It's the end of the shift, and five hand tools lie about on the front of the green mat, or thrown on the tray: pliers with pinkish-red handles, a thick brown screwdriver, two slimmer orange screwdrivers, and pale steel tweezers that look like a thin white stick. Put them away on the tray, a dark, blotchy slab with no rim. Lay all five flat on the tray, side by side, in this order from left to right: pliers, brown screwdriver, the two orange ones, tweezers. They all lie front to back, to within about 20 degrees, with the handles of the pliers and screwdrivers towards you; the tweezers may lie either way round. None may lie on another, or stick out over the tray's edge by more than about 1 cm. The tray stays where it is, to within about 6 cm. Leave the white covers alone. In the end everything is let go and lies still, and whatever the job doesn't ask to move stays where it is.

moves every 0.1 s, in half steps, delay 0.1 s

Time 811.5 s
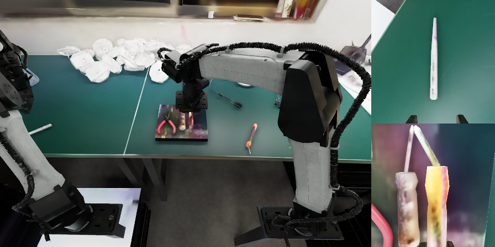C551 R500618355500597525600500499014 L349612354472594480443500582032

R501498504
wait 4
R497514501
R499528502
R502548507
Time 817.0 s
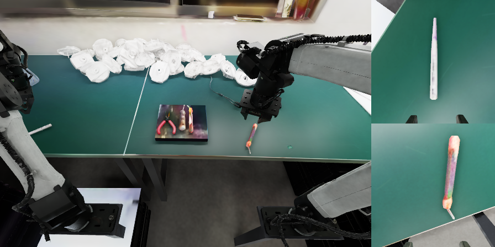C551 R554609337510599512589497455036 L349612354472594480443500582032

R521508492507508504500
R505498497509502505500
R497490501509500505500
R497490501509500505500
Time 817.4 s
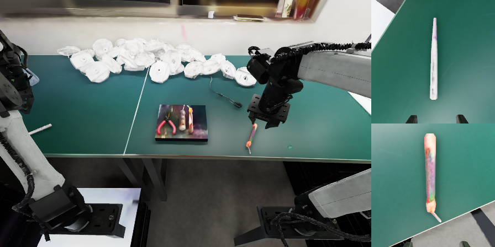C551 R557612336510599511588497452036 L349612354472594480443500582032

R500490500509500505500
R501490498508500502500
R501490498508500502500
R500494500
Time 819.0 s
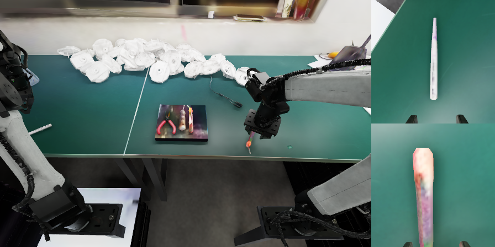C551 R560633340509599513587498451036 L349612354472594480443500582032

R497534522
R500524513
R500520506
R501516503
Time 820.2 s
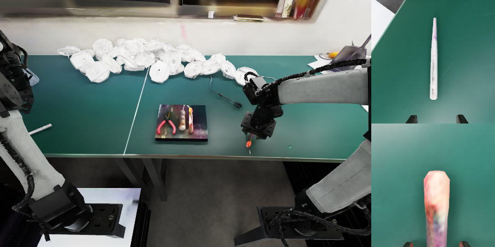C551 R559638343508599515588500452036 L349612354472594480443500582032

hold
R500500500500500500463
R500500500500500500463
R500500500500500500484
R500500500500500500486
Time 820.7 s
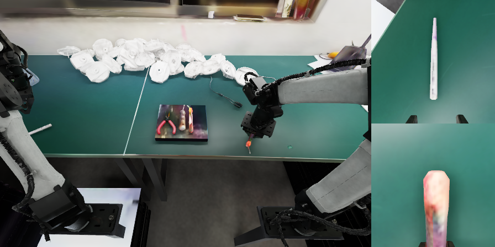C551 R559638343508599515588500452015 L349612354472594480443500582032

R500500500500500500486
R500500500500500500486
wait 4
R500484500
R500468500
R500452500502518501490
R499436502502536501490
R499440504504568501490
R502450501504594501490
R506466494501614498490
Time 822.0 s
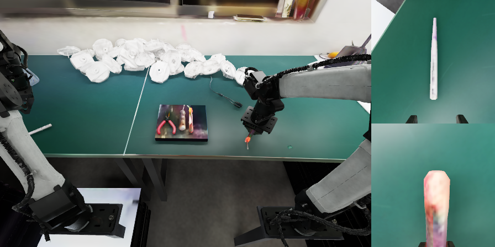C551 R559632344509599513574502433015 L349612354472594480443500582032

R507478490497622497490
R506498487495620496490
R507510485495616494490
R507522483498586493490
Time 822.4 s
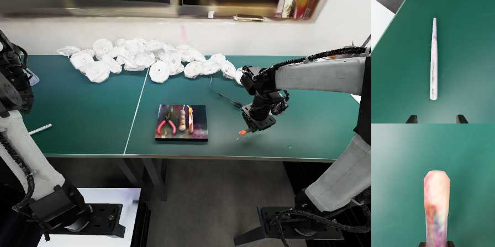C551 R559632345512599506534502406015 L349612354472594480443500582032

R506528487498560493490
R505524491500534494490
R504524493500520494490
R504514493500510494490
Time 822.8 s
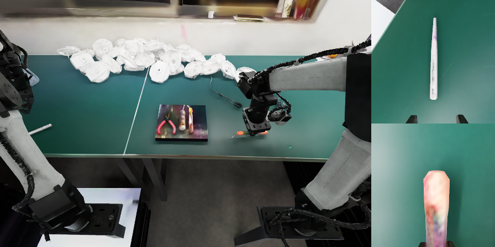C551 R559637344513599501505500400015 L349612354472594480443500582032

R504506495500506494490
R504502495500504494490
R504502495500504494490
R504502495500504494490
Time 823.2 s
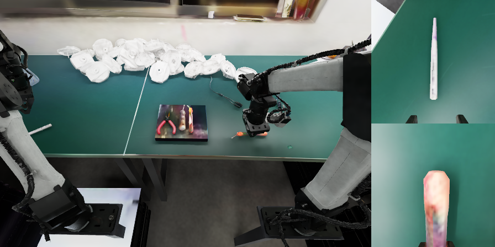C551 R559637344513599501503501400015 L349612354472594480443500582032

R504502495500502494490
R504502495500502494490
R504502495
R504500495
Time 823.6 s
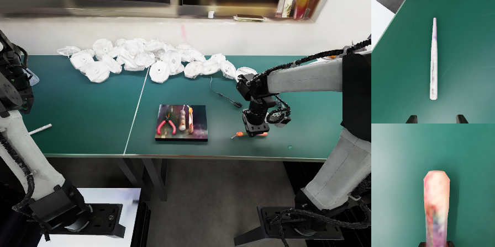C551 R559638344515599502502501400015 L349612354472594480443500582032

R504500495
R502500494
R501500496
hold
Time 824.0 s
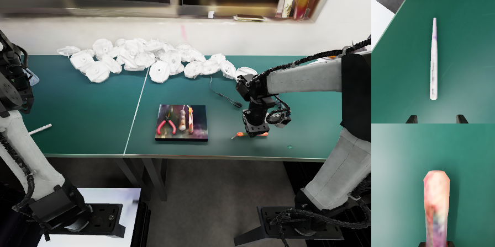C551 R560638344516599502501501400015 L349612354472594480443500582032

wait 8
R501498498498500499524
R501498498498500499524
R500500500500500500519
hold
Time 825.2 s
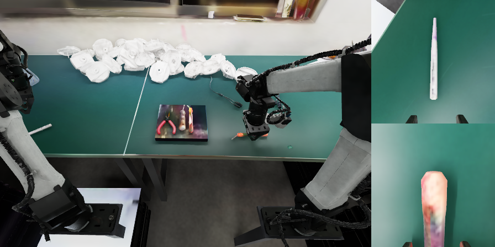C551 R560638343517599500501500400037 L349612354472594480443500582032

R499498504
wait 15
R495482503
R493464502
R489430501500478500500
R487402496500458500500
R494410492499414497500
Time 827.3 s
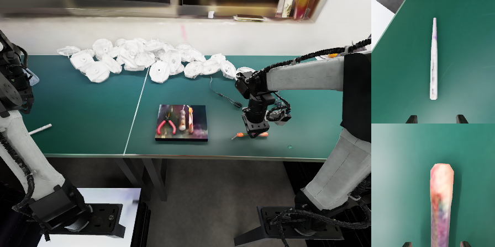C551 R558632345516599503508502400037 L349612354472594480443500582032

R504436489497380495500
R513470485495354490500
R517492486495342488500
R516498496501336490500
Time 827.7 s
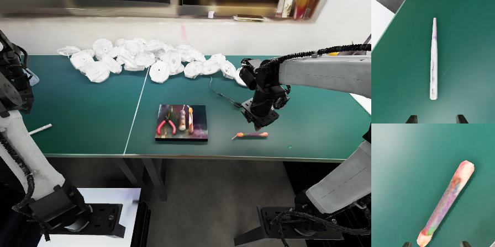C551 R558624342514599510563499423037 L349612354472594480443500582032

R510496509506332495500
R505492516508330500500
R499492518510328503500
R494494519510326507500
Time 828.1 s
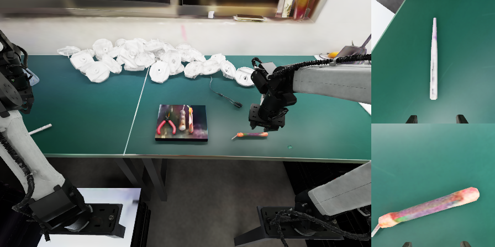C551 R562624341507599515598496479037 L349612354472594480443500582032

R493494517512322508500
R492494512513320512500
R491494510513316512500
R487500509512316514500
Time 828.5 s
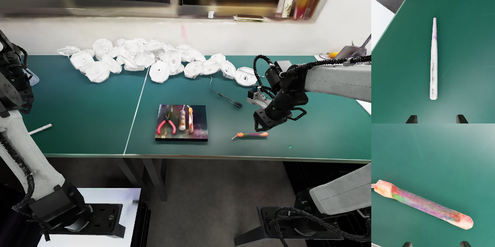C551 R564624342491599515580498560037 L349612354472594480443500582032

R484504510510314516500
R477532506507342517500
R471556499505374516500
R468562494504416516500
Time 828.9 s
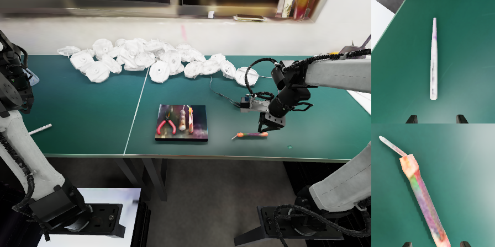C551 R563629344481598503519500598037 L349612354472594480443500582032

R469554499506452514500
R474540502507476513500
R474532504507486513500
R475520507505492512500
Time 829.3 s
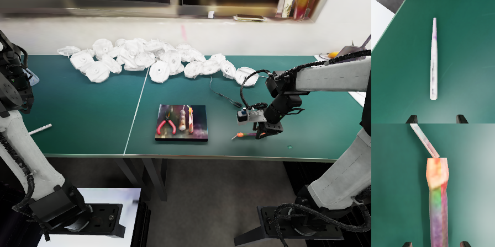C551 R562636343480598500501500600037 L349612354472594480443500582032

R478514504503494511500
R480508502503496511500
R482508499501496511500
R482508497500496513500
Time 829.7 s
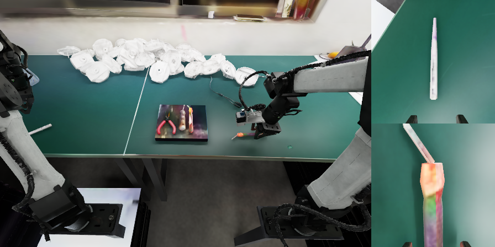C551 R562637344480598502501498600037 L349612354472594480443500582032

R482508497498496512500
R485506495499496510500
R490504499500498506500
R494500500
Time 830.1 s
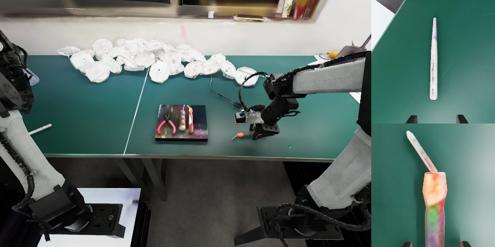C551 R560638344475597501499499600037 L349612354472594480443500582032

hold
hold
hold
hold
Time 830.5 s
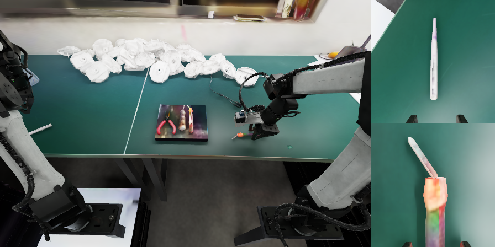C551 R559638344474597501499498600037 L349612354472594480443500582032

R502500501500500500462
R502500501500500500462
R502500501500500500484
R502500501500500500485
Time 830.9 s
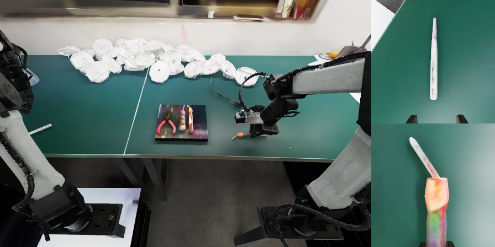C551 R559638344474597501498498600015 L349612354472594480443500582032

R502500501500500500485
R502500501500500500485
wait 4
R504486499
R509472499
R511432499498506499490
R514394502500510500490
R477374512502544501490
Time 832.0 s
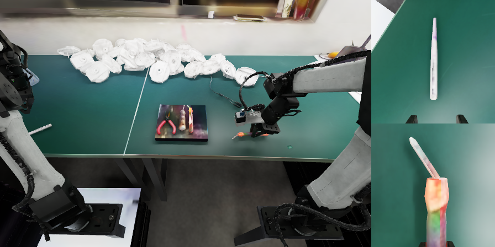C551 R560633344474597501498499600015 L349612354472594480443500582032

R440374511500576500490
R399412509493606502490
R379448513491622501490
R378474523492636500490
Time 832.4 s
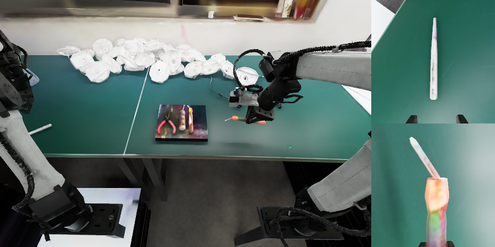C551 R545619346475596508531500595015 L349612354472594480443500582032

R380482543500646500490
R374486562506652500490
R368492568508656500490
R377490567513650500490
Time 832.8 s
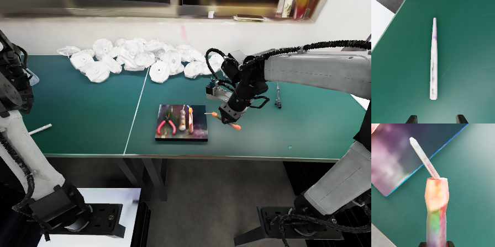C551 R525620347485598513577503564015 L349612354472594480443500582032

R387486561515642500490
R425484548515616500490
R463486532511590497490
R500486521508562494490
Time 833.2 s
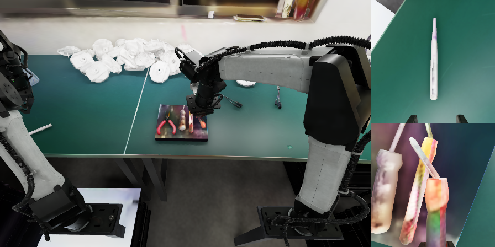C551 R507620353492597522598504521015 L349612354472594480443500582032

R512486516508540494490
R515488513508524494490
R513488512508516494490
R510488514509510492490
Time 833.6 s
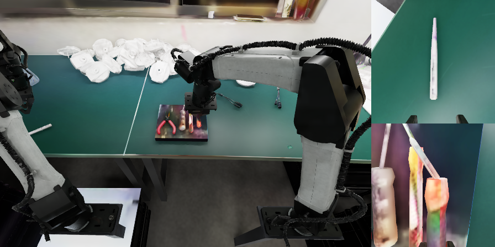C551 R507620354496597522600504503015 L349612354472594480443500582032

R510486514511508493490
R507488513508506494490
R504492508506504495490
R501494504
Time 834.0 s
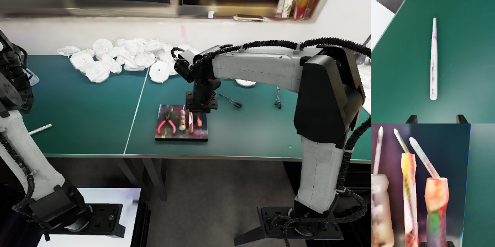C551 R508619356500597525600501499015 L349612354472594480442500582032

hold
hold
hold
hold
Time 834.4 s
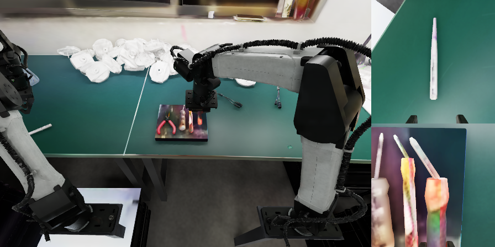C551 R508618356500597526600500499015 L349612354472594480442500582032

R497516501
R497528503
R498546508499498502490
R498562512
R500564515
R496556520
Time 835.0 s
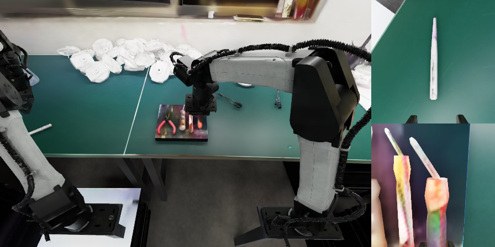C551 R508625356502597524600498499015 L349612354472594480442500582032

R496540520503496505490
R497530518503496505490
R500524515503496505490
R503524511
